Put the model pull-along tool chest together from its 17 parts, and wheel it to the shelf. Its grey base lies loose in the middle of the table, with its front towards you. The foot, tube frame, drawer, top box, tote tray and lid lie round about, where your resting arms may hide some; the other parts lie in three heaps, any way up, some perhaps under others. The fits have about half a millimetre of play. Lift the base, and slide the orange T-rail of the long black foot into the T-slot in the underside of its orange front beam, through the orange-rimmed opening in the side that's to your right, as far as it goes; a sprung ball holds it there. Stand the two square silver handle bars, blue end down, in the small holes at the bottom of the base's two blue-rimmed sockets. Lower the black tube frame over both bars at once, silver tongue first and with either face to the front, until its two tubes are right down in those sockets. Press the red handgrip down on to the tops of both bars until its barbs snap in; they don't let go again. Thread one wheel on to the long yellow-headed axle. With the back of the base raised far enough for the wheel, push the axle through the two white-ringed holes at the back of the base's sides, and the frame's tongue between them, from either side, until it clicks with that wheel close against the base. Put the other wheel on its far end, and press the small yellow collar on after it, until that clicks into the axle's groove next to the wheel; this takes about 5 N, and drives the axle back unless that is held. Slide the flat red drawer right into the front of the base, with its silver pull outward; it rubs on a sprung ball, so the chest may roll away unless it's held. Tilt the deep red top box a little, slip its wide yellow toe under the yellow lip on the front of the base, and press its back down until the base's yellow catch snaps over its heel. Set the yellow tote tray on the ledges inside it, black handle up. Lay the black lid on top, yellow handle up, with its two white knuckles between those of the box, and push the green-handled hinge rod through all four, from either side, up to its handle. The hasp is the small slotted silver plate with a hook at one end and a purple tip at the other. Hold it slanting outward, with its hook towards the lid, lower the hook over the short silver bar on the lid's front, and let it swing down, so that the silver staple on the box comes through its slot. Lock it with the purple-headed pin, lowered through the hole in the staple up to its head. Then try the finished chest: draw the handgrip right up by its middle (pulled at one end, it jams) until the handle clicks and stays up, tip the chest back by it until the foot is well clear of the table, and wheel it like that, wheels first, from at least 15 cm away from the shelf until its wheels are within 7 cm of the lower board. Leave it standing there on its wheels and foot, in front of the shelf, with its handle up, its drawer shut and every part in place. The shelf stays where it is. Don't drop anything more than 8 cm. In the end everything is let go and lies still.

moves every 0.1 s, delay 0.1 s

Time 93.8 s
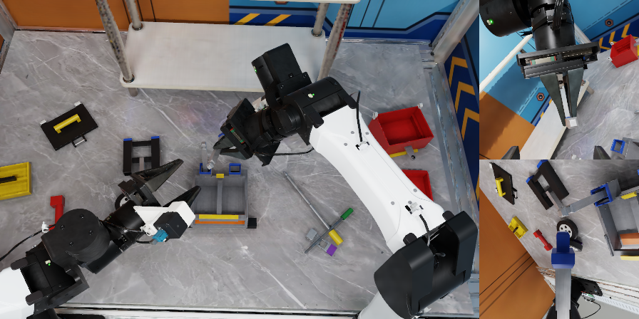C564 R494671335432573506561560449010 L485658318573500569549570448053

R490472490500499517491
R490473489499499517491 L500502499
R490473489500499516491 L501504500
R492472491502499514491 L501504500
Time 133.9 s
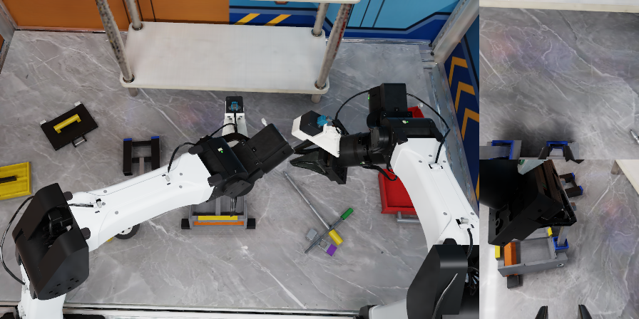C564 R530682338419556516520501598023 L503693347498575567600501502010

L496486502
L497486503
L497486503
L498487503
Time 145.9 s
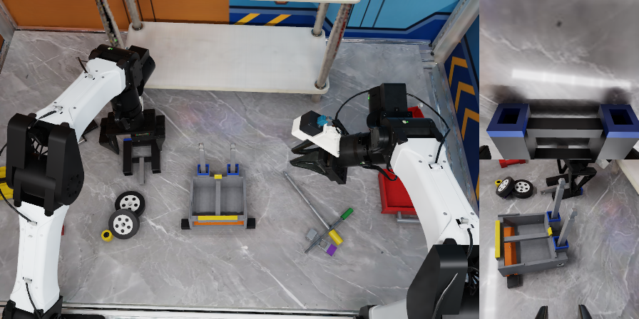C564 R530682338419556516520502598023 L449720358502598479599500510095

L503507501
L503505501
L503504501
L503504500
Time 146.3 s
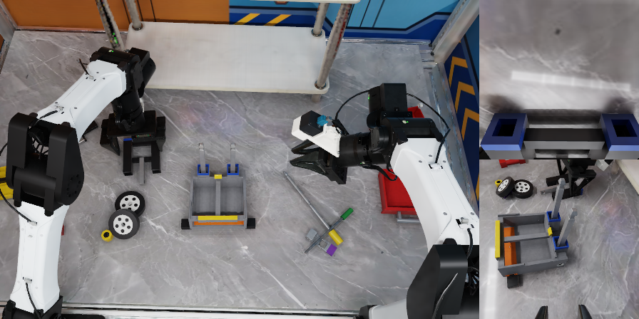C564 R530682338419556516520502598023 L449722359502598480599500510095

L503503499
L503502499
L502501500
hold
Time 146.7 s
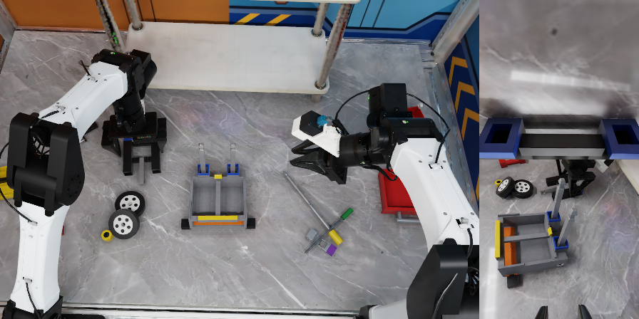C564 R530682338419556516520502598023 L449723358502598480599500511095

hold
hold
hold
L500498500500500500476
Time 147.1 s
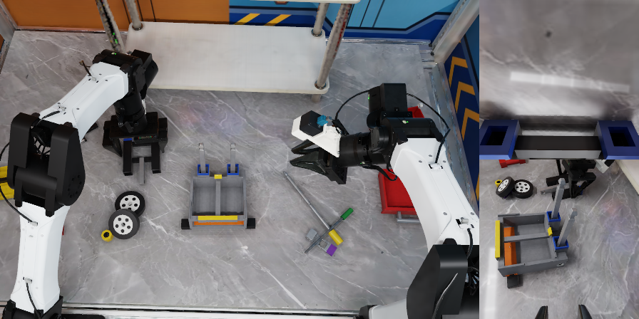C564 R530682338419556516520502598023 L450723358502598481599500511095

L500498500500500500476
L500499500500500500486
L500498500500500500488
L500498500500500500488
L500498500500500500488
R489494508500493500500 L501487499
R478489516500487500500 L501476499
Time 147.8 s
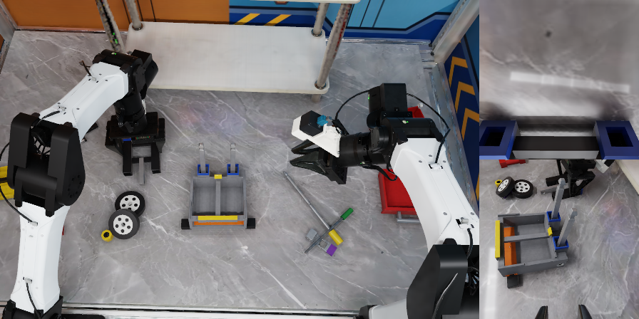C564 R530682338419556516520502598023 L450723358502598480599500511083

R476487518500486500500 L501473500
R472487515499483500500 L504466499505500500490
R471485511498481500500 L507462496509501501490
R474486510498483501500 L507463495509501501490
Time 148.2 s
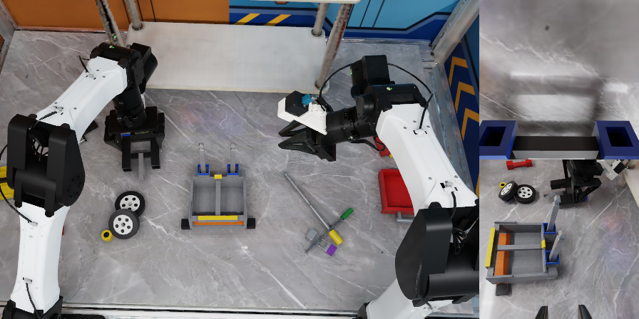C564 R523678347418557506507500600023 L451718359502598482599500511083

R483493500497489501500 L510458497515501501490
R493498489495494501500 L511457498520500502490
R497498489496497502500 L507468499517499502490
R497497494498498502500 L511464505521500502490
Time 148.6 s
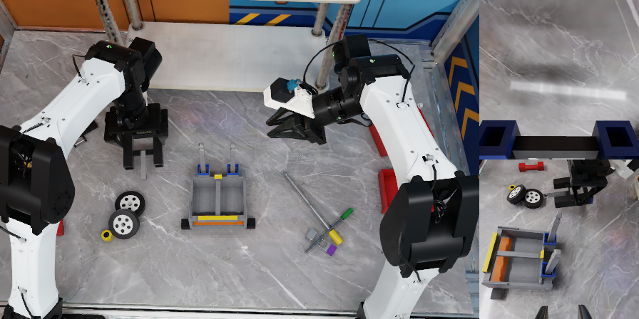C564 R518677349418558496496501600023 L454706355502600494600499509083

R497497496499498502500 L512462509524499502490
R497497496 L508471508519499502490
R497497497 L511464508522499502490
R497497499 L511460509525499502490
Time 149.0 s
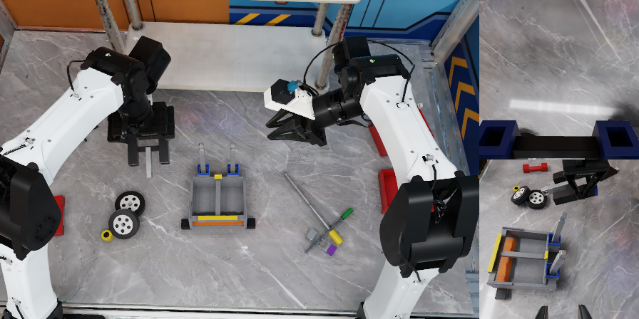C564 R518676348418557495495502600023 L459697354501599511600498507083

R498498500 L507468508521498502490
L511461508523499501490
L511458510525498501490
R500502501 L507467510521498501490
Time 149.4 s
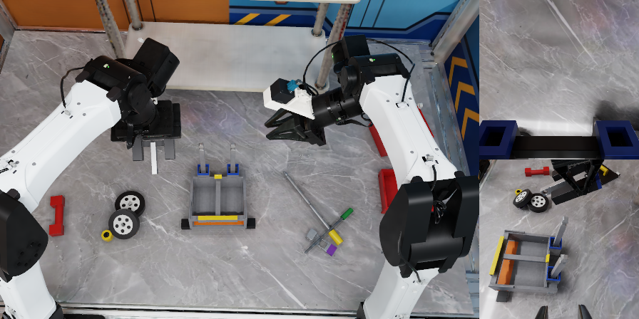C564 R517675348417556494494501600023 L463688353500596527600499506083

R500502501 L510461509524498501490
L511457510526498501490
L508463511523497501490
L511457510525498500490
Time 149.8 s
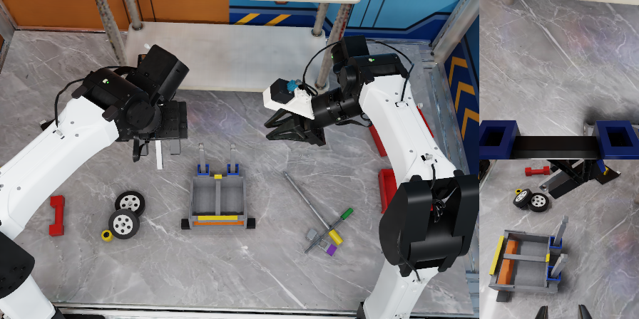C564 R517676348417556494494502600023 L467679352499590544600499504083

L510454511527497500490
L506461511523497501490
L510455510525497500490
L511451510527497500490
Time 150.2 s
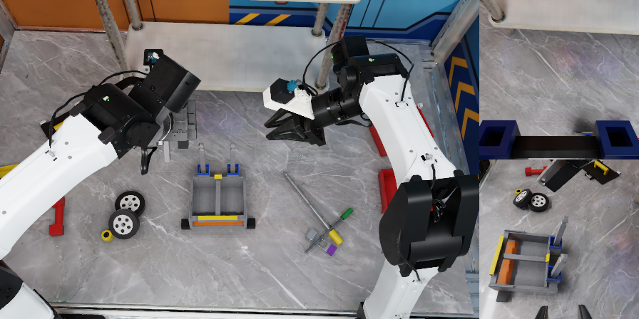C564 R517676348417556494494502600023 L471670351499581559600499502083

L508457510524497499490
L510453508526497499490
L510450509529497499490
L516455509532497500490
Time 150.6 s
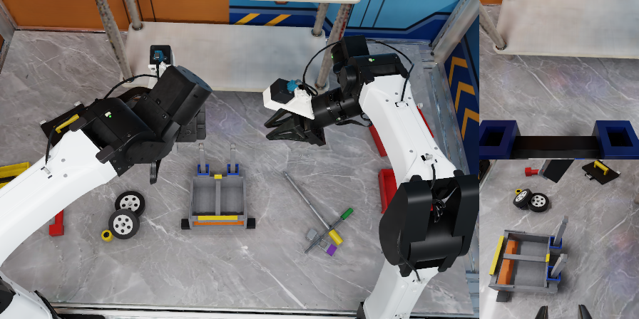C564 R517676348417556494494502600023 L476662351499569572600500501083

L523460507533498499490
L526478509528497498490
L526492511524495497490
L527501511520495496490
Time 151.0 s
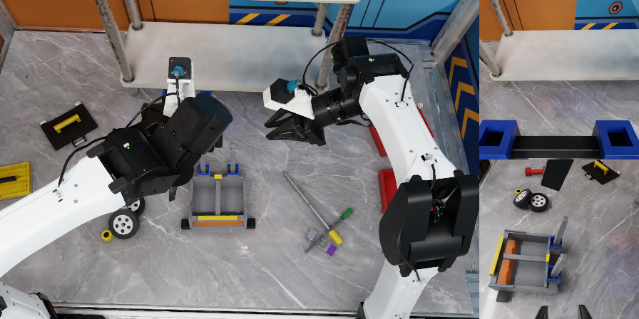C564 R517676348417556494494502600023 L484659349501552585600502498083

L525509511517495497490
L522514511514496497490
L517512510512496497490
L514505509511496496490
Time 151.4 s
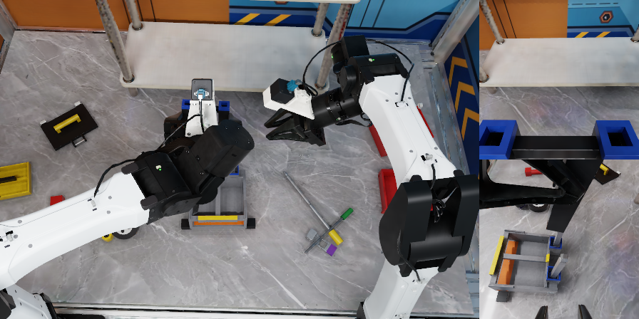C564 R517676348417556494494502600023 L491666350500544590600503499083

L512500508510496496490
L508500507509496496490
L505502506508497497490
L502503505506497498490
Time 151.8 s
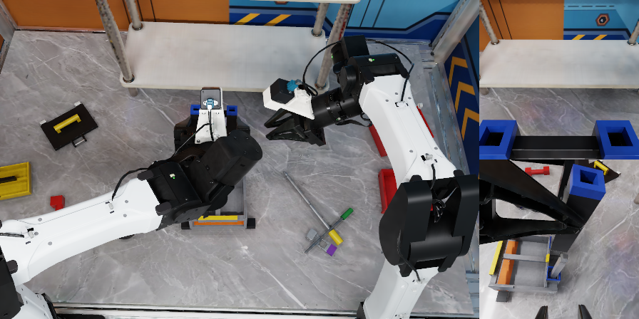C564 R517676348417556494494502600023 L494670350500540592600501499083

L502502505506497498490
L503502505506497498490
L503503504505497498490
L503503504505497499490
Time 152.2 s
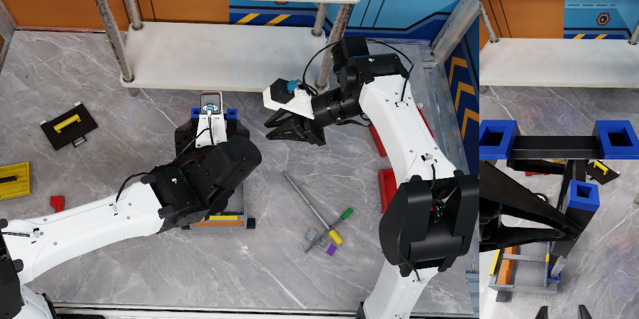C564 R517676348417556494494502600023 L494672350500539592600500500083

L502500504505497499490
L501497505505497498490
L501496505505497498490
L501495505505497498490
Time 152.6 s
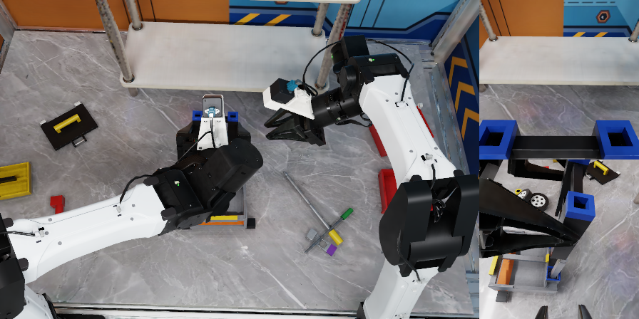C564 R517676348417556494494502600023 L494673350500539592600501500083

L500496505505497499490
L500497504504498499490
L500498503503499499490
L501497502
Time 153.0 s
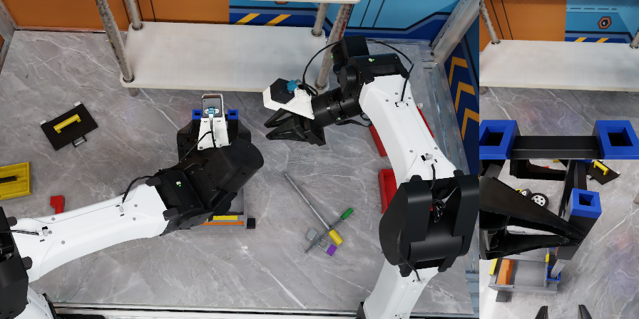C564 R517676348417556494494502600023 L494673351499536593600499502083

L501498501
hold
hold
hold
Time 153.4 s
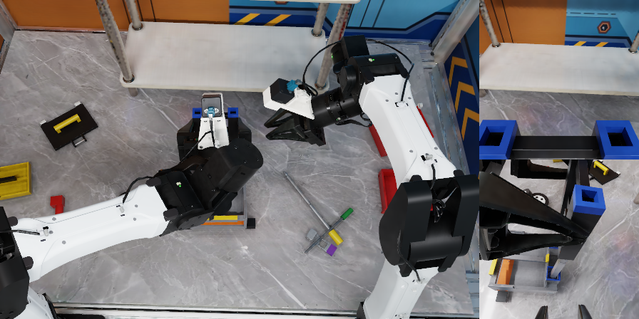C564 R517676348417556494494502600023 L495672351499534594600499502083

hold
L499503499499499501490
L499506499498498501490
L499512498498498500490
L499516497
L499519496
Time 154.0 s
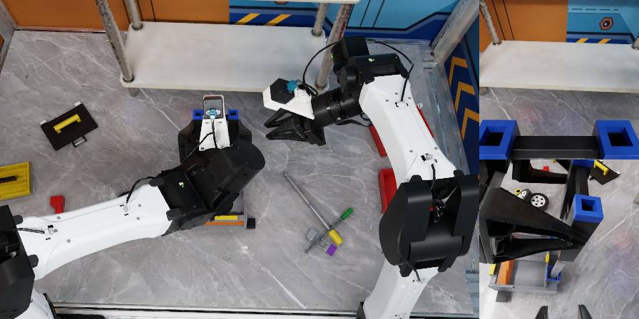C564 R517676348417556494494502600023 L495674351497535594600500503083

L499521496
L500524495
L501524494
L502522494501499497490
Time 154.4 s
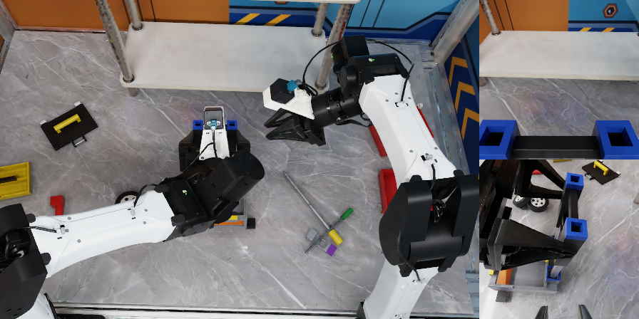C564 R517676348417556494494502600023 L494682350497537593600502503083

L502519495501498497490
L501514497501498497490
L500507498502498497490
L499506498501498497490
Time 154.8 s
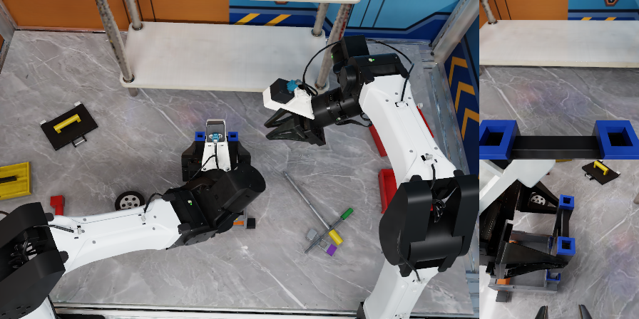C564 R517676348417556494494502600023 L494689348497537593600502503083

L500506499501499497490
L500508498
L500510498
L500510498
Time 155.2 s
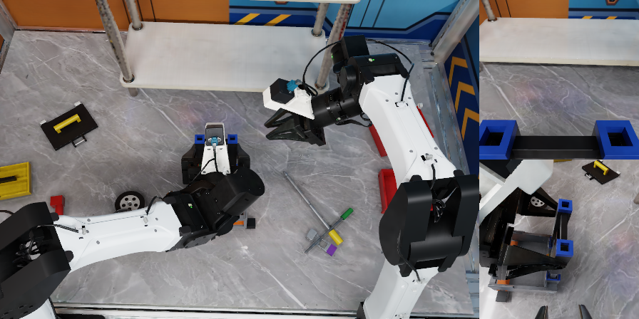C564 R517676348417556494494502600023 L494691347497536593600501503083

L500509498
L500506498
L500503499
hold
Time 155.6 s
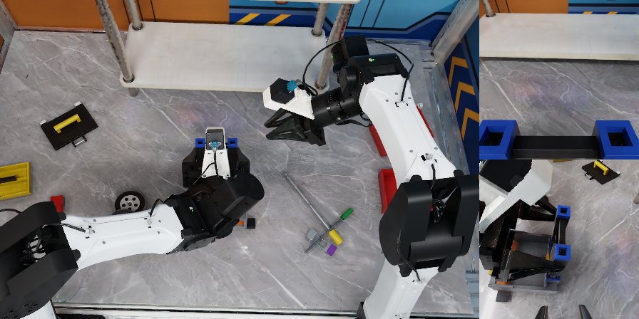C564 R517676348417556494494502600023 L494694347497536593600501503083

hold
hold
hold
hold
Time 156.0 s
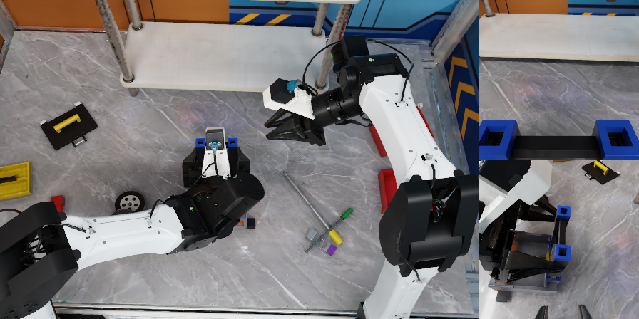C564 R517676348417556494494502600023 L495694347497536593600500503083

hold
hold
hold
hold
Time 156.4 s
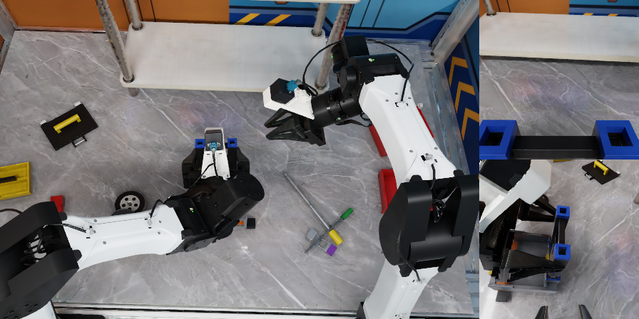C564 R517676348417556494494502600023 L494694347497536593600499504083

L501501499
L502503499500502501490
L502503499
L501502500
hold
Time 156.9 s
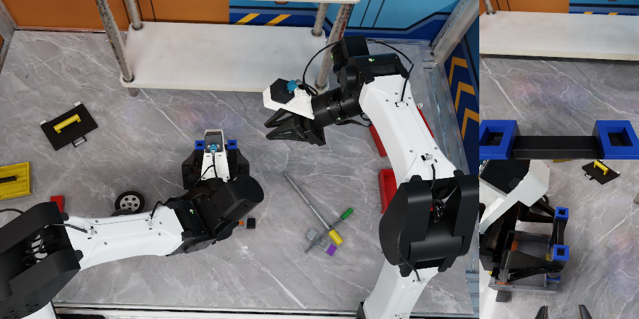C564 R517676348417556494494502600023 L494695346497536593600499504083

L502499501
L502499501
hold
hold
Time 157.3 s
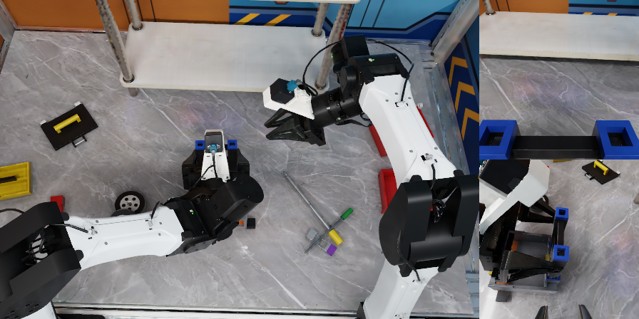C564 R517676348417556494494502600023 L494695347497536593600499503083

L502502500
L502505500
L501508499
L501510498
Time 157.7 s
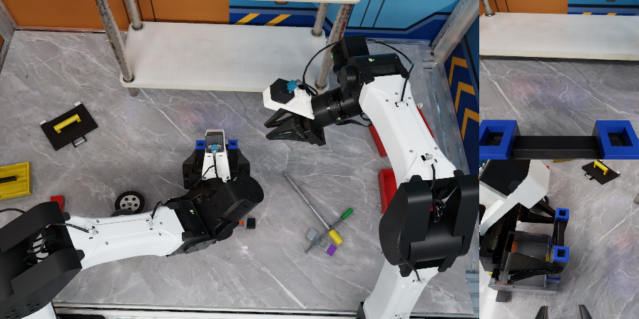C564 R517676348417556494494502600023 L495695347497535594600500503083

L501512498
L501513497
L501513497
L501509498
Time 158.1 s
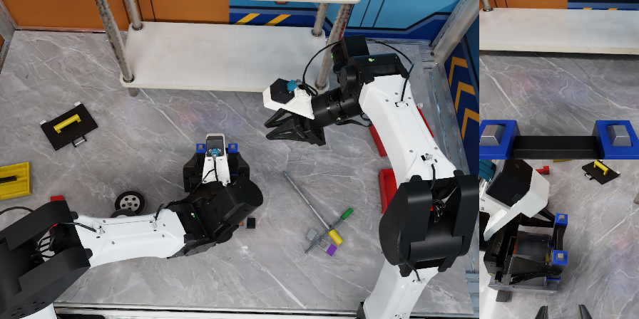C564 R517676348417556494494502600023 L495699346498536593600501502083

L501507498
L501507498
L501509498500501500490
L501510498
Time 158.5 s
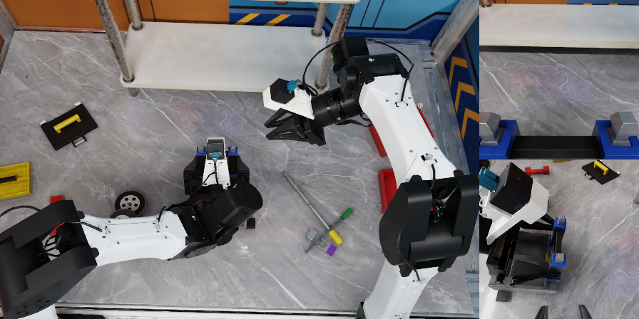C564 R517676348417556494494502600023 L495701346498536593600501502083

L501507498
L501504499
L500504499
L500504499
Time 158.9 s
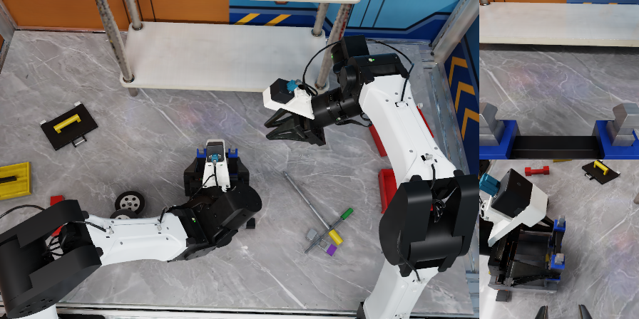C564 R517676348417556494494502600023 L495702346498535594600500502083

L500504499
L500504499
L500504499
L500504499
L500504499
L500504499
L500503499
L500503499
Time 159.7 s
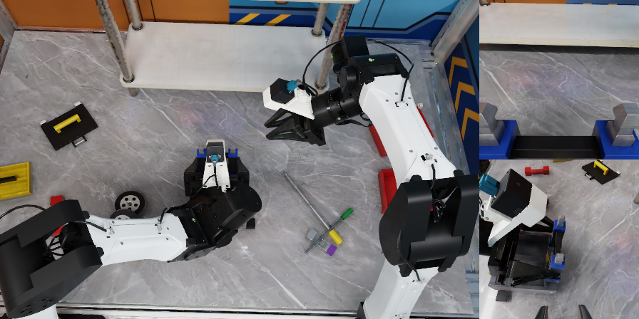C564 R517676348417556494494502600023 L495702346498535594600500502083

L500503499
L500503499
L500503499
L500503499
L500503499
L500503499
L500503499
L500503499
L500503499
L500503499
L500503499
L500502499499500500514
L500501500499500500513
L500500500500500500510
L500490502503499497500
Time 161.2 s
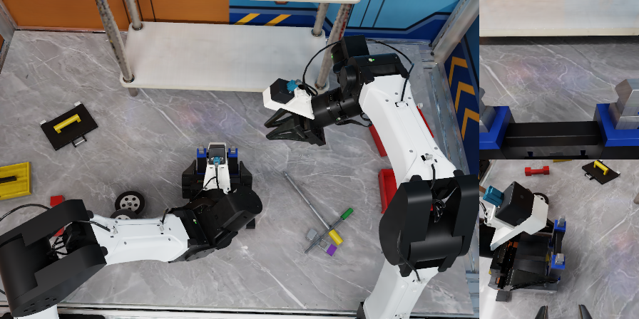C564 R517676348417556494494502600023 L495706345499538592600504500095

L501479499505498495500
L502475495506497495500
L501471492506496494500
L499467491507495493500
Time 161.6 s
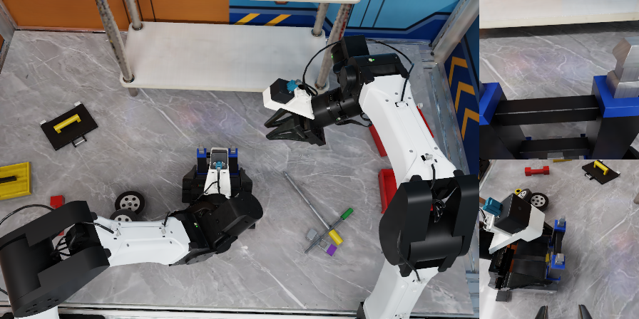C564 R517676348417556494494502600023 L495708342500540592600506498095

L492462482505495494500
L487459472503495494500
L487460479504494493500
L473465490500492492500
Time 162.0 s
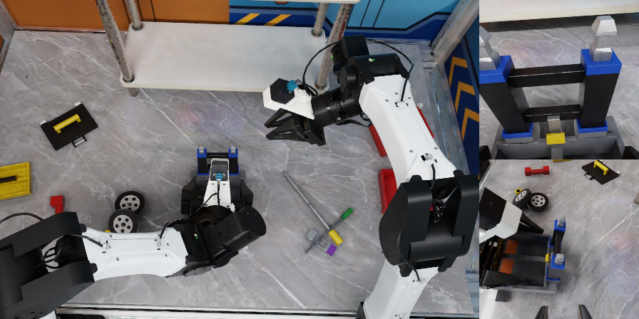C564 R517676348417556494494502600023 L495705334501543591600506496095

L459474498495491493500
L455477500492492494500
L454478501490493492500
L456482499488494492500
